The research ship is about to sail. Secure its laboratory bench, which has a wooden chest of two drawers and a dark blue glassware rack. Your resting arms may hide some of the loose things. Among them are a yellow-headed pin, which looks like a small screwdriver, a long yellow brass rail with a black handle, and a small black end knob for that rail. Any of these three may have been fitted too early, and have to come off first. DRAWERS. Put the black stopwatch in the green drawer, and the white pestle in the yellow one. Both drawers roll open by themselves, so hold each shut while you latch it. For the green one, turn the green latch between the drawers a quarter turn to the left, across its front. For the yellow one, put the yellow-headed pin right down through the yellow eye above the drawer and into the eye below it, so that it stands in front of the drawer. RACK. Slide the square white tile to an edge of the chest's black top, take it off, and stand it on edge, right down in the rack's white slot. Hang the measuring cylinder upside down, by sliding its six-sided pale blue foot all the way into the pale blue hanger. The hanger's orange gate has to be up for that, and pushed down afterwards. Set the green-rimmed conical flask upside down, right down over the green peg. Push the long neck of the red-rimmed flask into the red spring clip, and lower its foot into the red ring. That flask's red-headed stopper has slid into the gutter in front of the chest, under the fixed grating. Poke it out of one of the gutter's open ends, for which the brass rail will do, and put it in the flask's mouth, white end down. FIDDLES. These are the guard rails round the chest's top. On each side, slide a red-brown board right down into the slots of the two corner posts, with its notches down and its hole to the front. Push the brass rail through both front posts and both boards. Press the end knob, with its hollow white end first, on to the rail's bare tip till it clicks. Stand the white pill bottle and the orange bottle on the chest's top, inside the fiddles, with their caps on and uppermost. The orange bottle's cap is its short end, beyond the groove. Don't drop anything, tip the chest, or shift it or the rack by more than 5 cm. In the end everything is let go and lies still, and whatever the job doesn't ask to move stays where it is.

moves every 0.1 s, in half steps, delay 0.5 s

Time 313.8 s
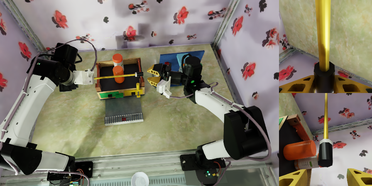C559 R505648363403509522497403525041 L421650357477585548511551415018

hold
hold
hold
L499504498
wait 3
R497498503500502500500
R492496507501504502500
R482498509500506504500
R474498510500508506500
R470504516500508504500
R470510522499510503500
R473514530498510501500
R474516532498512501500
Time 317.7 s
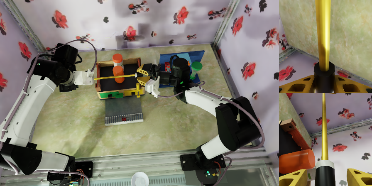C559 R493649364403507523499404527035 L421650356477585547511551415018

R499498498500500500506
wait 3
R504498500 L494500500
R509500501 L487500499
R511498500 L483498500
R513500499 L477498501503500501490
R516500502 L475494501510498503490
R519500503 L475490501517498504490
R521500505 L472484500522496506490
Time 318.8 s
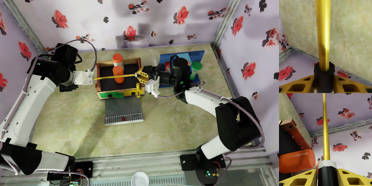C559 R493649364403507523499404527019 L421650356477585547511551415018

R524500508 L468480500523496508490
R529500508 L464478501525496509490
R532500511 L462478502526496511490
R535500512500506500500 L458478502526494511490
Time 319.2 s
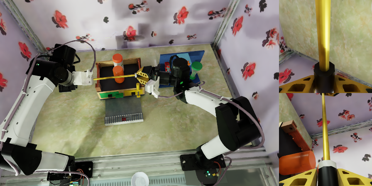C559 R493649364403507521499404527019 L420652357480585548511551415018

R538502515499508498500 L456474502525492514490
R541502518499510498500 L450476498523490515490
R542502520497512499500 L446480493521488515490
R541502523497514499500 L446480493517486517490
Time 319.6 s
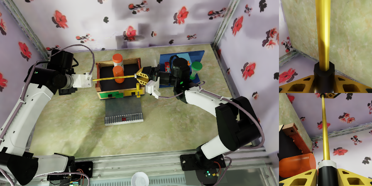C559 R493649363402507519498404526019 L420652356481581555511557419018

R541502523497514499500 L446480493513484516490
R542502524497516499500 L447480495507484519490
R532502515497512499500 L456486498507486517490
R512502497 L479490502504492509490
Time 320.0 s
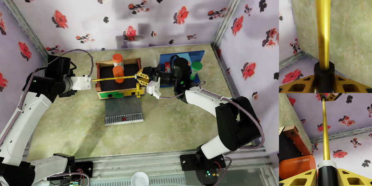C559 R493649362402506516498403525019 L420652356484576563510565424018

R505504491 L486490501506494504490
R504508494 L489488504505494502490
R503510497 L493488503507496502490
R502508499 L497490503506498500490
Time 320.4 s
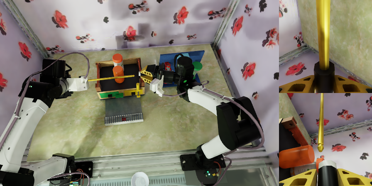C559 R498649366403506522499403525019 L415651355478572565509568427018

R501506502 L500490504
L502494506
L503496507
L502498506
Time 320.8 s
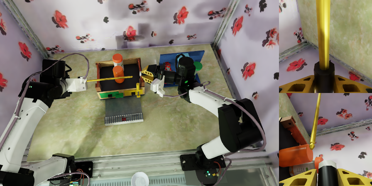C559 R498649365403506522500403525019 L413651355475572565509568428018

L501500504
hold
hold
hold
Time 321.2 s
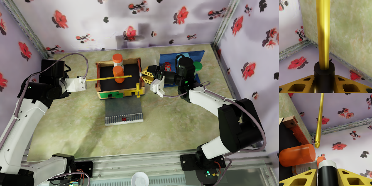C559 R498649365403507522499404526019 L413650355474571566509570429018

hold
R506500500498498501490 L496522480480506497490
R513500501497496499490 L492542458459512495490
R524498518 L465568428430514491490
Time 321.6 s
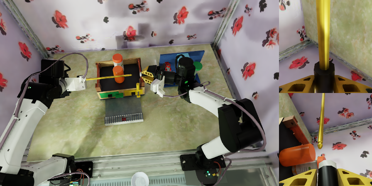C559 R498649365403507522499404526019 L413650355474570567509570430018

R531494531497494499490 L449582408408516485490
R522482551501492502490 L428590404398514482490
R510478569503490501490 L424596399393514480490
R497488559502490499490 L426604400392514478490
R493494543500490500490 L427604402394512477490
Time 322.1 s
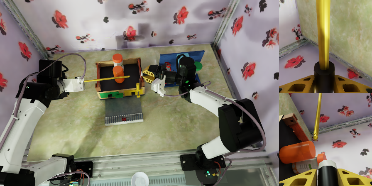C559 R500650366403508524499404527019 L410652353474575561510565425018

R492500518500490500490 L430606405398510476490
R492500507502490499490 L431606400400510475490
R492504501500490500490 L433602401402510476490
R492502501502490499490 L435598401402508476490
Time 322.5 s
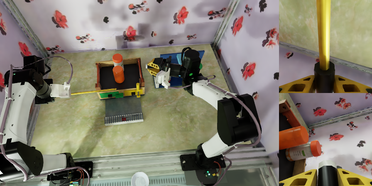C559 R505647376404507527500404527019 L392666343476594523517527405018

R492500501503490501490 L450586410411508477490
R492500501503490501490 L461574417420508476490
R494502500500492500490 L492552430437508477490
L515538445450510477490
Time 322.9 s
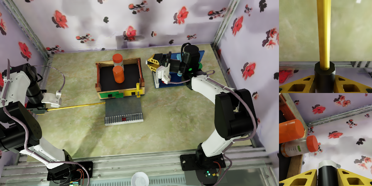C559 R505646380404507527500404527019 L377686334485597481521484403018

L530514452462510479490
L533506453465510482490
L532500455467510483490
L532498455468510485490
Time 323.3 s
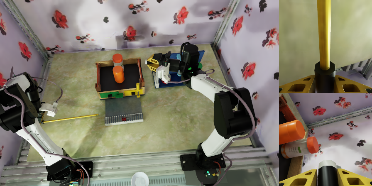C559 R505647380403507524500404527019 L365706326492586449522452415018

L530496456468510485490
L528496457468510485490
L526496457468510485490
L526496457468510485490
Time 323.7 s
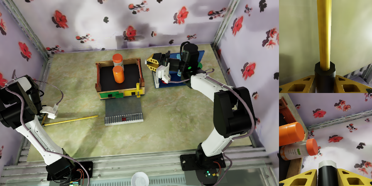C559 R504646380403507523499403526019 L366709325494585447521449417018

L526494456469508486490
L522488457471506488490
L519488460476504488490
L518488463479502489490
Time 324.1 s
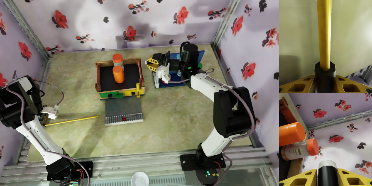C559 R504646380403507523499404527019 L366709325494584447520449417018

L515488468480502488490
L514488471483500489490
L515488473485500489490
L515488477487500490490
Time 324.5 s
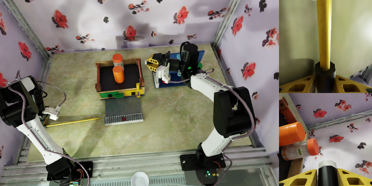C559 R504646380403507523499404527019 L367710324494582443517444419018

L514488482492498490490
L512490487494498491490
L510490492498498494490
L507492497
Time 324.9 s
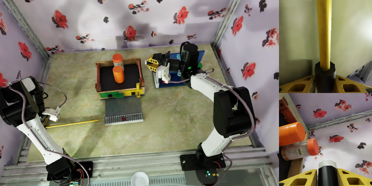C559 R504646380403507523499404527019 L368710322493579439515441421018

L506494500
L503496501
L503496503
L501496504
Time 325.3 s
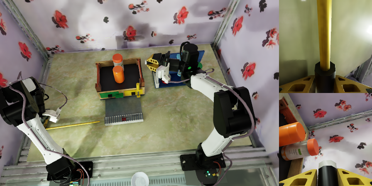C559 R504646380403507523499404527019 L369709320495577436514437424018

L501496504
L501496504
L501496504
L499496503
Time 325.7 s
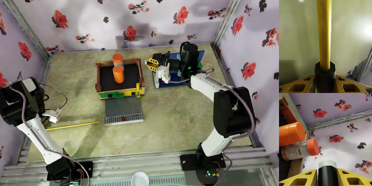C559 R504646380403507523499404527019 L369709319496576435513436424018

L499496503
L499496503
L504496505
L509496507504500500490
L514496508506500500490
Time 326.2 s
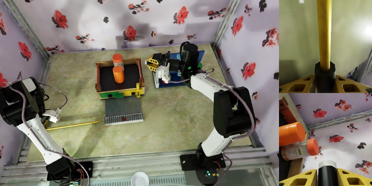C559 R504646380403507523499404527019 L370709319497576435513436424018

L514496508507500502490
L516496509507502502490
L515496511508502503490
L516498513510500503490
L511500513508500503490
L505502513509498505490
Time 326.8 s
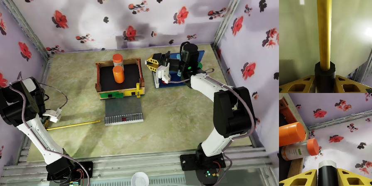C559 R504646380403507523499404527019 L371709319498576436513436424018

L500502511507498506490
L498502512507498506490
L498502512507498506490
L498502512507498506490
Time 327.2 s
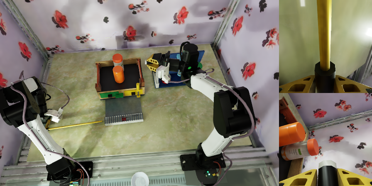C559 R504646380403507523499404527019 L374708319498577437511437423018

L498502512507498506490
L497504510507498506490
L497506508506498504490
L505506507
L510504505
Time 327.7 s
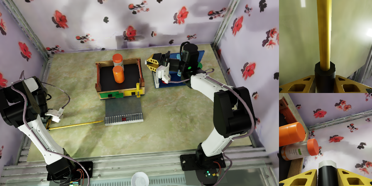C559 R504646380403507523499404527019 L374707319498577437510437423018

L517502504504498500490
L519500503
L519500503506498500490
L519500503
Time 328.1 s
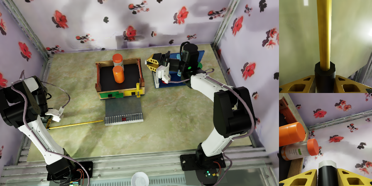C559 R504646380403507523499404527019 L374708320496579439512440421018

L519502503504500500490
L519502505504500500490
L519502505506498500490
L517502506506498500490
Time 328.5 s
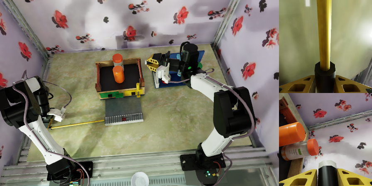C559 R504646380403507523499404527019 L376708321496580440512441420018

L517502506507498502490
L515502505
L517502504
L515502505504498500490
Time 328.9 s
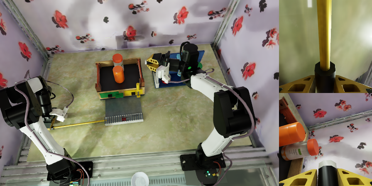C559 R504646380403507523499404527019 L380708321496581442512443419018

L517504504
L519502505506498500490
L519502505506498500490
L520502507506498500490
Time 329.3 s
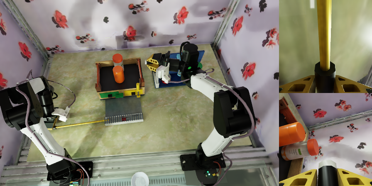C559 R504646380403507523499404527019 L382708322495582444513445418018

L518504508506498500490
L518504508506498500490
L519504505506498500490
L519504505506498500490
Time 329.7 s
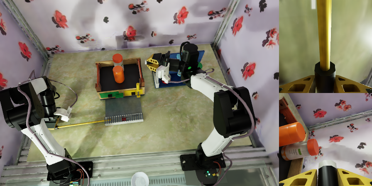C559 R504646380403507523499404527019 L385708322495583445513446417018

L520504507506498500490
L514504508506498500490
L514504508506498500490
L516504507506498500490
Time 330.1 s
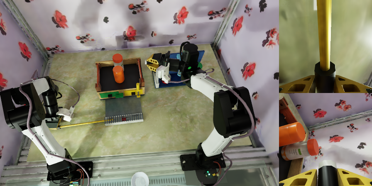C559 R504646380403507523499404527019 L388708322495584447513448416018

L518504508506498500490
L521504509506498500490
L521504509506498500490
L521504509508498499490
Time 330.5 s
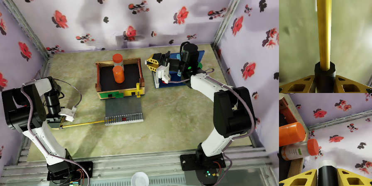C559 R504646380403507523499404527019 L390708323494586449513450415018

L519504510508496499490
L519504510508496499490
L519504510508496499490
L521504509508498499490
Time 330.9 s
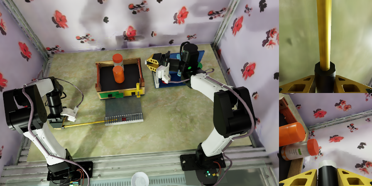C559 R504646380403507523499404527019 L393708323494586450513451414018

L521504509508498499490
L517504511506498500490
L517506511506496500490
L519506510506496500490
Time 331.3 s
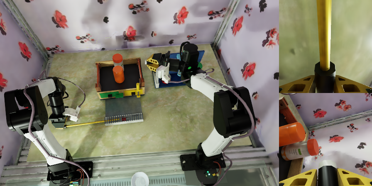C559 R504646380403507523499404527019 L396708323494588452513453413018

L521506509508496499490
L521504511508498499490
L520504512508498499490
L520506514508496499490
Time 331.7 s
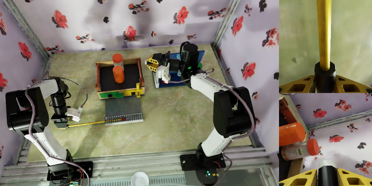C559 R504646380403507523499404527019 L398707323493588454513455412018

L521506511508496499490
L522506513510496498490
L522506513510496498490
L522506513510496498490
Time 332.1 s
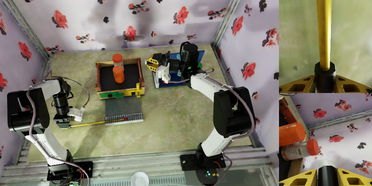C559 R504646380403507523499404527019 L401707324492589455513456411018

L522506513510496498490
L518506512507496497490
L517506515507496497490
L518506514507496497490
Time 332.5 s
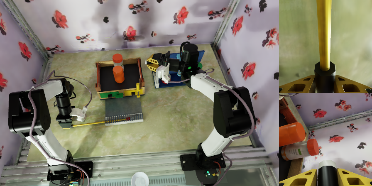C559 R504646380403507523499404527019 L404707324492590457513458410018

L521506515510498498490
L524506517510498498490
L523506515510496498490
L524506517510496498490
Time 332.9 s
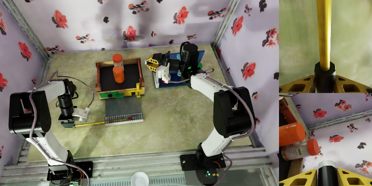C559 R504646380403507523499404527019 L407707324492591459513460409018

L523506515510496498490
L524506517510496498490
L524506517510496498490
L524506517511496496490
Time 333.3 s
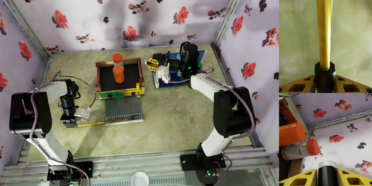C559 R504646380403507523499404527019 L409707324491591460513462409018

L524506517511496496490
L519506516509496496490
L520506518510496498490
L522506517510496498490
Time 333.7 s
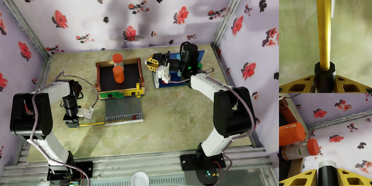C559 R504646380403507523499404527019 L412707325491592462513464408018

L524506518512496497490
L524506518511496496490
L524506518511494496490
L524506518511494496490
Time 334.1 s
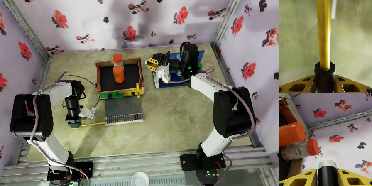C559 R504646380403507523499404527019 L415707325491593464513465407018

L525506520512496497490
L527506519512496497490
L527506519511496496490
L525508520511494496490
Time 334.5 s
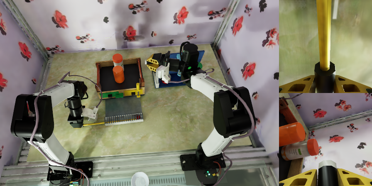C559 R504646380403507523499404527019 L417707325490593466513467406018

L525506520513494495490
L521506522511494496490
L523506521513496495490
L524506523513496495490
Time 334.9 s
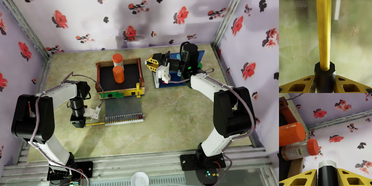C559 R504646380403507523499404527019 L421707325489594468513469406018

L528506523513496495490
L528506523513496495490
L528506523513496495490
L528506523513496495490
